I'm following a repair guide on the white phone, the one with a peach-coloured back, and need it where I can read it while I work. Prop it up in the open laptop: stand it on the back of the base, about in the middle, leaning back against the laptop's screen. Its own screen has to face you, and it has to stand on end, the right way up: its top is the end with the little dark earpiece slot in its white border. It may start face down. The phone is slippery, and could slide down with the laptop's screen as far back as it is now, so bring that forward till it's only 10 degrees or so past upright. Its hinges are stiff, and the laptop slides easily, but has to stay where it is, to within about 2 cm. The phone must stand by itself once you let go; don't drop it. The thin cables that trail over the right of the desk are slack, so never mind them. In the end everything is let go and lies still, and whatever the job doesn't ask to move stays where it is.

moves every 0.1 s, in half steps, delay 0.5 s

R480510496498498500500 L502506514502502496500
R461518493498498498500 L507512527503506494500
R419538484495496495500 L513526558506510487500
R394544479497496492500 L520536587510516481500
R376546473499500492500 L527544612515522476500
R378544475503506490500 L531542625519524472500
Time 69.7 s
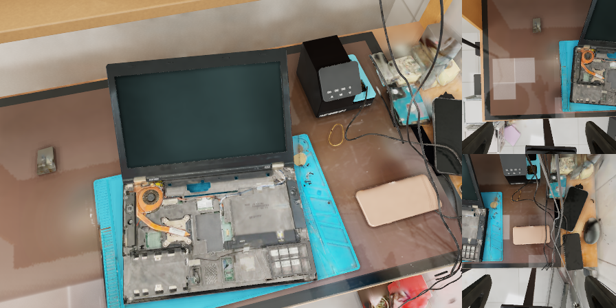C562 R593615316487589544598504520094 L414614286492590543598500519094

R378546479503510490500 L535538629524524471500
R377554487501512490500 L537534631526524471500
R374564493499514490500 L539534632526526471500
R372570493497512490500 L541534632526526469500
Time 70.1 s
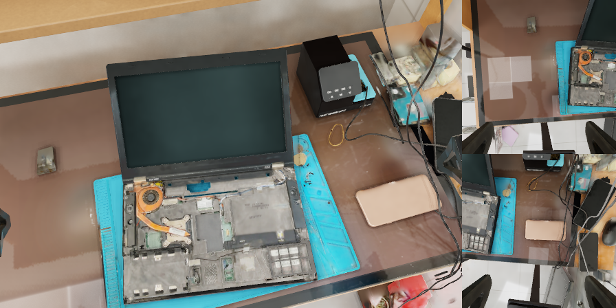C562 R574625312485593534595503532094 L415621295500591542599493514094

R368568490499510490500 L541530632526526469500
R366560490499508492500 L540522634530526469500
R358550493503508494500 L538512637532526470500
R354542495502506496500 L538508637532526470500
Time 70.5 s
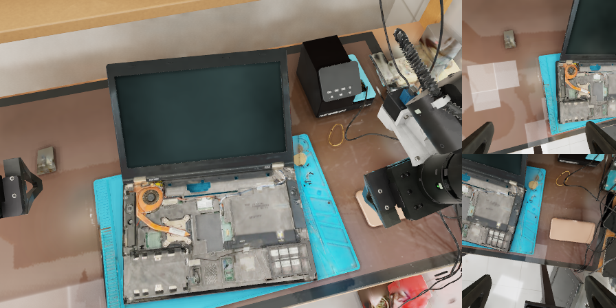C562 R551633306488594531593499537094 L419630313516588546598480504094

R356546491502504496500 L540508636532526468500
R361552487501502494500 L543512630530528467500
R377562485499504492500 L545514626528528467500
R387568485499504492500 L543514626528528467500
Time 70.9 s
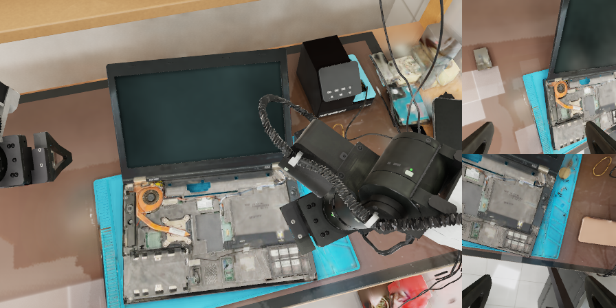C562 R528647301496597524591494540094 L423642331533582547594466494094

R412576481499504490500 L549514617526528467500
R426580481501506490500 L554514607524528469500
R444582481501506490500 L567504578519524474500
R449582486503506492500 L578494556513518477500
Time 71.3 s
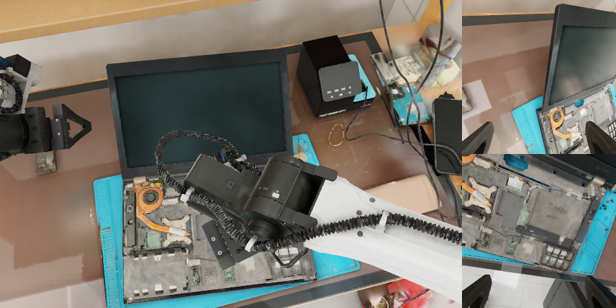C562 R501657298494597522590495543094 L427650351548572550587454482094

R472572495503506492500 L579484528508514481500
R486564502504504497500 L574474525510510485500
R495550507506504497500 L562476519509506489500
R499546508506504497500 L557480515509504491500
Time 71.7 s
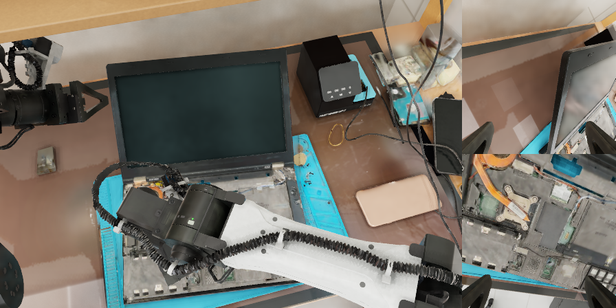C562 R485671295496598521590495543094 L432657369561561550579448468094

R522560503502504486500 L549484510507504493500
R547580497499502474500 L543474507507502493500
R571602492495502459500 L530444498515502496500
R596630485490502446500 L522428484517504496500
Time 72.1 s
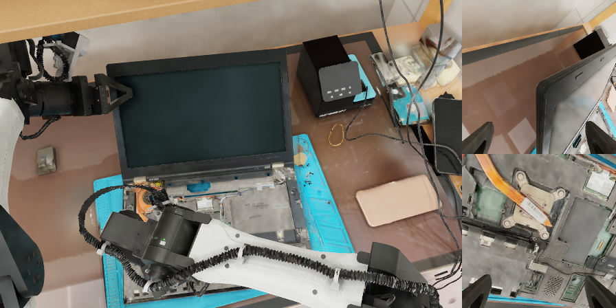C562 R481682293497598520590494542094 L443657372566558548575444464094

R619658482488502434500 L523400475527506495500
R640686474483500421500 L527372475541510495500
R636684474483500423500 L534366470549512494500
R636678474483500423500 L538368468553516492500
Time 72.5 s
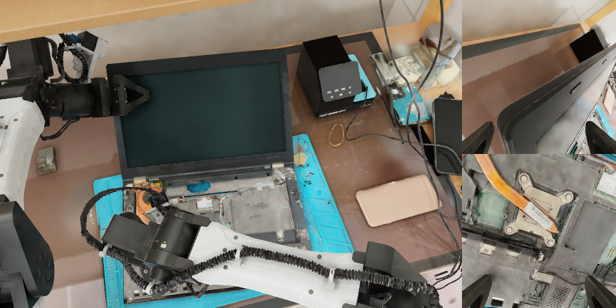C562 R480683294496598520591495542094 L449661372568557546573441465094

R634672474485500426500 L539382460557516493500
R634672474485500426500 L545374447561520491500
R634672474485500426500 L549368429567522492500
R634672474485500426500 L556364420573526493500
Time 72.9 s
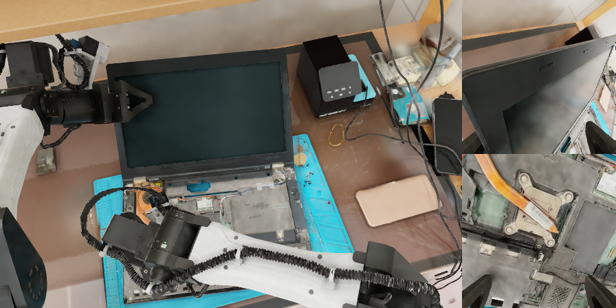C562 R480683294496598520591495542094 L451654367568554549573443462094

R634672474485500426500 L563364415577530493500
R634672474485500426500 L569366412579534493500
R634672474485500426500 L562388419581530498500
R634672474485500426500 L535420426576520501500
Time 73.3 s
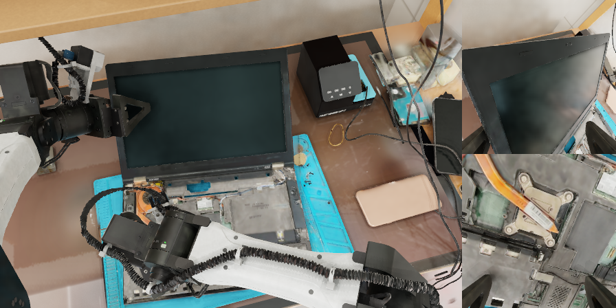C562 R480683294496598520591495542094 L449654361563549560577454456095

R634672474485500426500 L521440440566512504500
R634672474485500426500 L514438449562510503500
R634672474485500426500 L511428471552508504500
R634672474485500426500 L510426483540508503500
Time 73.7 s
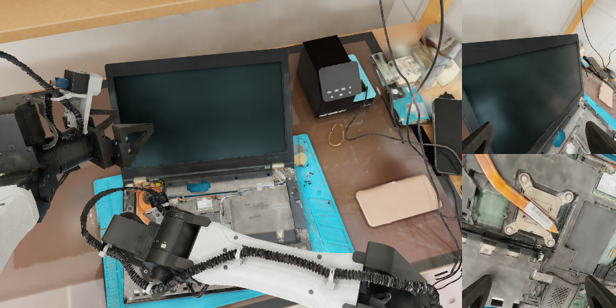C562 R480683294496598520591495542094 L456643347569531565572467439094

R634672474485500426500 L507430491530508502500
R634672474485500426500 L507442491522508501500
R634672474485500426500 L507452491518506500500
R634672474485500426500 L507456491516506500500
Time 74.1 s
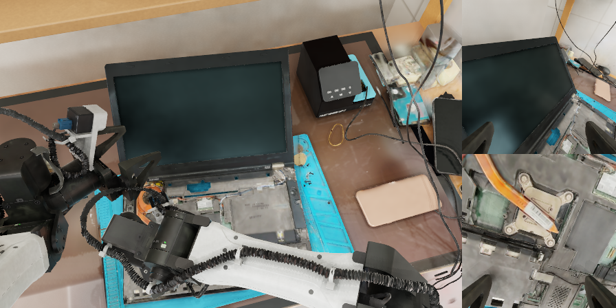C562 R480683294496598520591495542094 L459644339571519568570480432094

R634672474485500426500 L505462493514504502500
R634672474485500426500 L503476494508504501500
R634672474485500426500 L502492496
R634672474485500426500
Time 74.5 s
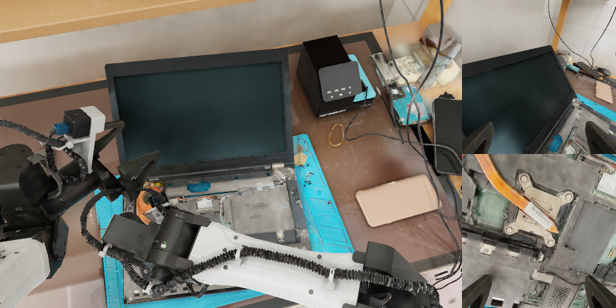C562 R480683294496598520591495542094 L459640339572514568570485430094

R634672474485500426500 L498504502
R634672474485500426500 L498504502
R634672474485500426500 L498504502
R634672474485500426500 L498504502
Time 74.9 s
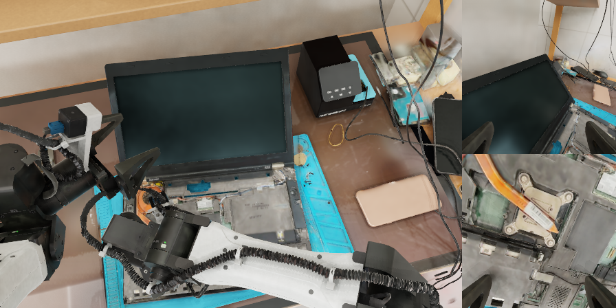C562 R480683294496598520591495542094 L460634337573510567568490427094

R634672474485500426500 L498504502
R634672474485500426500 L498504502
R634672474485500426500 L498504502
R634672474485500426500 L498502502
R634672474485500426500
R634672474485500426500 L498504502
R634672474485500426500 L498504502
R634672474485500426500
R634672474485500426500
R634672474485500426500
R634672474485500426500 L482502516493502495500
R634672474485500426500 L464502530485504492500
R634672474485500426500 L433504556474510485500
R634672474485500426500 L415516570460516479500
R634672474485500426500 L416534577449520474500
R634672474485500426500 L425546570441524469500
R634672474485500426500 L452560565438524464500
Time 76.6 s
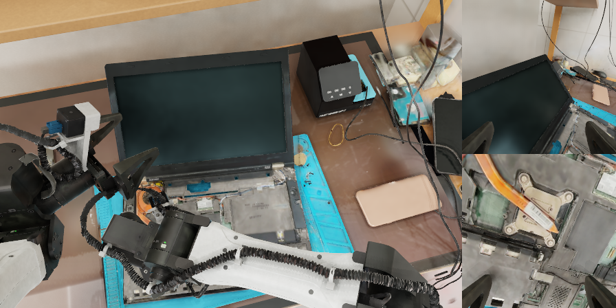C562 R480683294496598520591495542094 L459633338573510567568490427094

R634672474485500426500 L469572561436522460500
R634672474485500426500 L489582561435518458500
R634672474485500426500 L499584562435516458500
R634672474485500426500 L529566548448512466500
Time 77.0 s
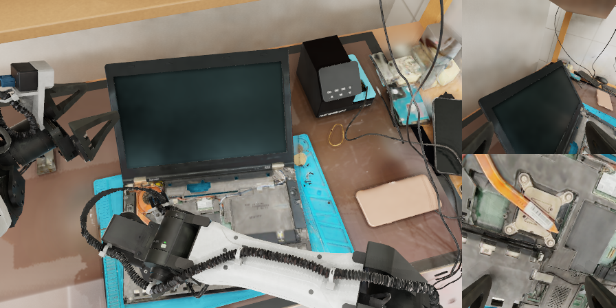C562 R480683294496598520591495542094 L441631355577512563564476427094

R634672474485500426500 L559550529459510473500
R634672474485500426500 L577530511472508481500
R634672474485500426500 L590518509483508488500
R634672474485500426500 L578520507491504493500
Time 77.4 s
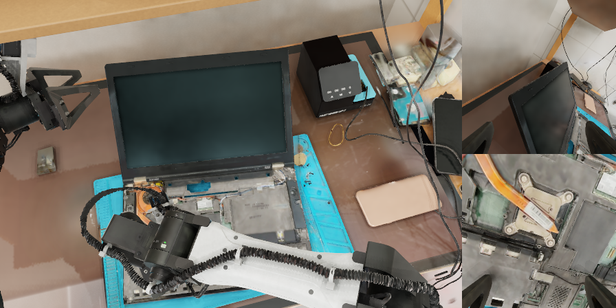C562 R480683294496598520591495542094 L435638366582513556555453431094

R634672474485500426500 L562520507494500497500
R634672474485500426500 L535510508
R634672474485500426500 L519502506
R634672474485500426500 L507500505
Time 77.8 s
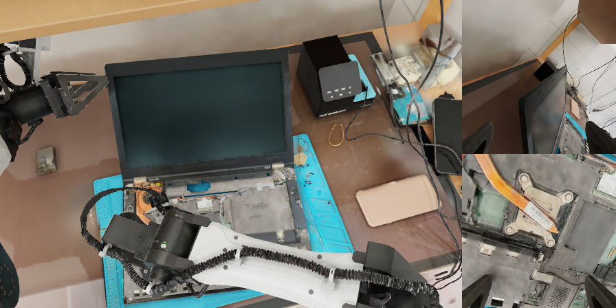C562 R480683294496598520591495542094 L442643371586512550544434439094

R634672474485500426500 L508502503
R634672474485500426500 L508502501
R634672474485500426500 L508502501
R634672474485500426500 L508502501
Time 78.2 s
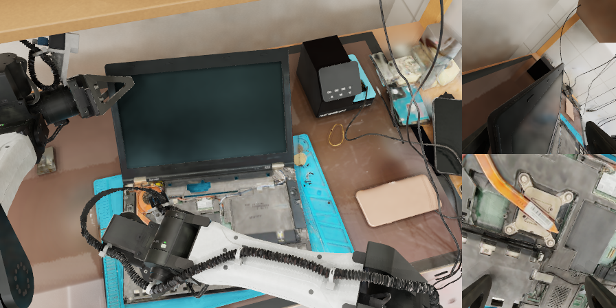C562 R480683294496598520591495542094 L449646372587513548543431442094

R634672474485500426500 L508496501
R634672474485500426500 L508496501
R634672474485500426500 L506496499
R634672474485500426500 L502496498
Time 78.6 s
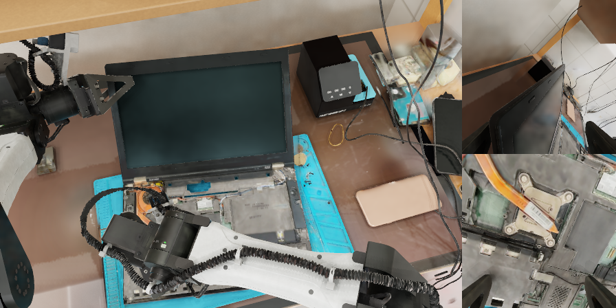C562 R480683294496598520591495542094 L449647372586513549543431442094

R634672474485500426500 L498496498
R634672474485500426500 L498494500
R634672474485500426500 L498494500
R634672474485500426500 L498494500
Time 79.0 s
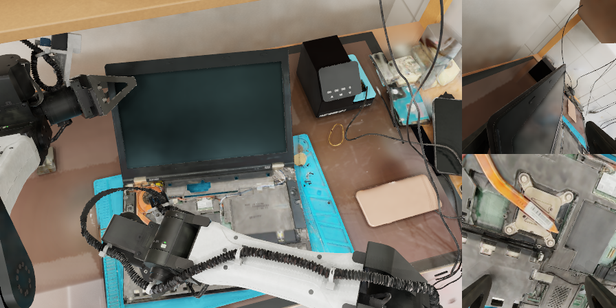C562 R480683294496598520591495542094 L450647372586513549544432441094

R634672474485500426500 L498494500
R634672474485500426500 L498494500
R634672474485500426500 L498494500
R634672474485500426500 L498494500
R634672474485500426500 L500496500
R634672474485500426500 L500496500
R634672474485500426500 L500496500
R634672474485500426500
R634672474485500426500
R634672474485500426500
R634672474485500426500
R634672474485500426500 L506482485504502500500
R634672474485500426500 L510466471510506501500
R634672474485500426500 L515454457518512504500
R634672474485500426500 L520450452526516505500
R634672474485500426500 L527448443534522506500
R634672474485500426500 L531436427539528507500
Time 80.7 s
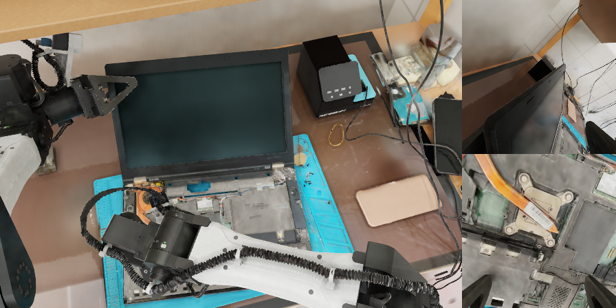C562 R480683294496598520591495542094 L450646372586512549544432441094

R634672474485500426500 L534432415543532509500
R634672474485500426500 L537434406547536510500
R634672474485500426500 L537440396551538512500
R634672474485500426500 L536446387551538512500
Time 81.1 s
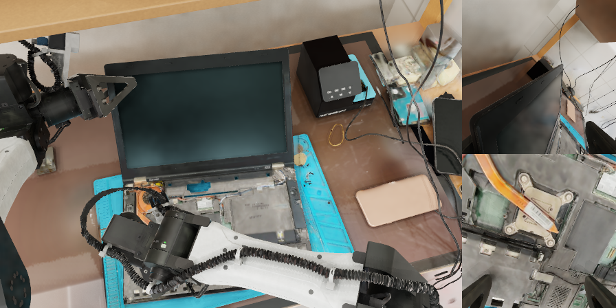C562 R480683294496598520591495542094 L450643369585513551546434440094

R634672474485500426500 L536456383551538512500
R634672474485500426500 L534464383549536512500
R634672474485500426500 L534476387547534512500
R634672474485500426500 L531486389545532509500
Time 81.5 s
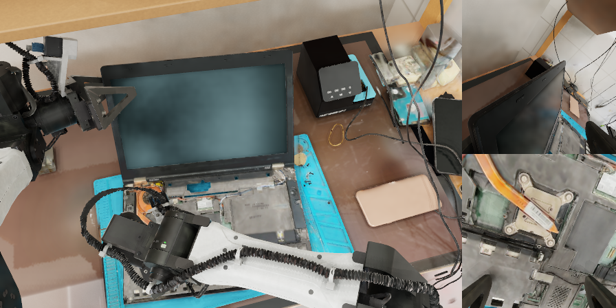C562 R480683294496598520591495542094 L452638361586512550548447430094

R634672474485500426500 L530492397541532507500
R634672474485500426500 L527498407538530504500
R634672474485500426500 L525498428526528503500
R634672474485500426500 L523498444518526500500
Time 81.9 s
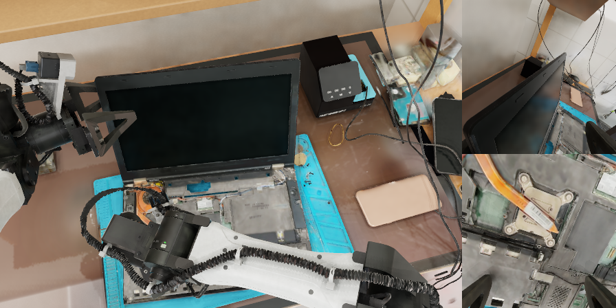C562 R480683294496598520591495542094 L454633349587511548549467419094

R634672474485500426500 L523498456510526499500
R634672474485500426500 L523498458508526499500
R634672474485500426500 L521498460506524497500
R634672474485500426500 L521498460506524497500
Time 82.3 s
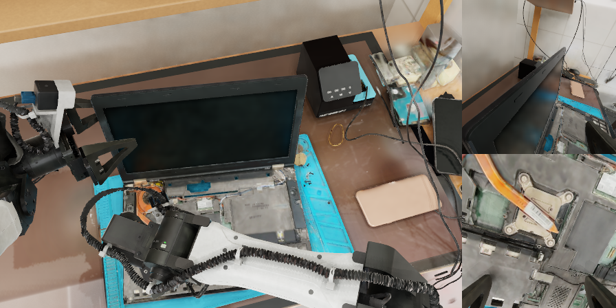C562 R480683294496598520591495542094 L455632339588507547548484414094

R634672474485500426500 L521498460504524497500
R634672474485500426500 L521496460504524497500
R634672474485500426500 L521496460504524497500
R597624481488500446500 L496500483502510498500
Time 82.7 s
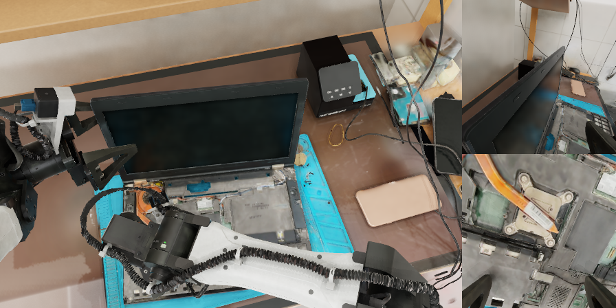C562 R480683294496598520591495542094 L455632339588507547548486413094

R558574489494500469500 L471502507500494502500
R535530492496500481500 L439502509500488502500
R510486497498500496500 L410502507498482502500
R529442491499502494500 L401500484497476506500
